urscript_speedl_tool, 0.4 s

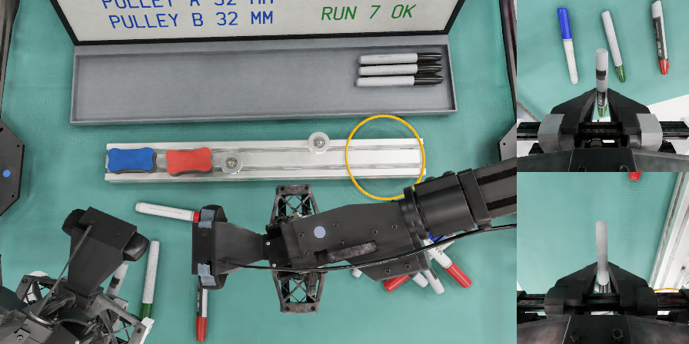R 46 604 11, 2 100 0, -3 0 100, 13. L -206 585 -66, -3 100 1, 92 3 -38, 13. Camera 681, -1 98 20, 100 1 0

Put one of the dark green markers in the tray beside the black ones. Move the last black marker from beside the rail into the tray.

speedl(in_tool([0.000, 0.000, 0.000, 0.00, 0.00, 0.00]), a=5) # right
rq_move(255) # right
speedl(in_tool([0.000, 0.000, 0.000, 0.00, 0.00, 0.00]), a=5) # left
rq_move(255) # left
